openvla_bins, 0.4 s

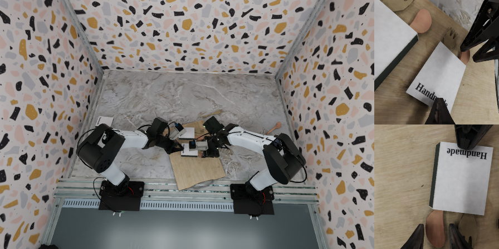R 80 145 983, -42 50 76, -9 -85 52, 32. L -29 122 991, 76 34 55, 42 38 -82, 0. Camera 960, 2 -50 -87

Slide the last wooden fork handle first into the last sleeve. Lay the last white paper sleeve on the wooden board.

138 88 118 130 122 120 124 68 97 122 139 109 161 111
